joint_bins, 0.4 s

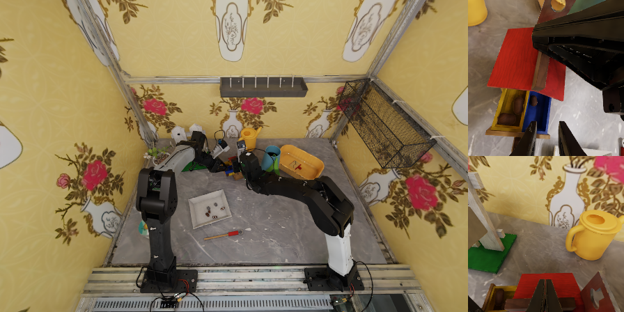R joints 41 120 80 20 21 8, 488 42 154, 90 31 -32, 32 -95 0, 0. L joints -10 122 99 -49 45 36, 441 106 121, 10 -74 -67, -83 -43 35, 21. Camera -59 61 802, 64 0 -77, -1 -100 -1

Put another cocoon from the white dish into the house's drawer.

128 128 128 128 128 128 0 125 88 74 158 94 72 61
